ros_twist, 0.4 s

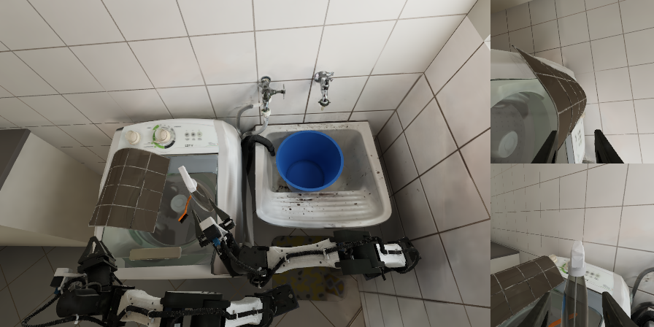R 293 297 605, 94 23 24, 23 -97 5, 50. L 331 649 527, 98 13 -11, 14 -18 97, 35. Camera 68 187 1217, 45 -6 -89, -32 -94 -10

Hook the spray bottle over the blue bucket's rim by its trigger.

right_twist: {linear: {x: 0.001, y: 0.000, z: 0.000}, angular: {x: 0.00, y: 0.00, z: 0.00}}
right_gripper: {position: 0.050}
left_twist: {linear: {x: 0.000, y: 0.000, z: 0.000}, angular: {x: 0.00, y: 0.00, z: 0.00}}
left_gripper: {position: 0.036}
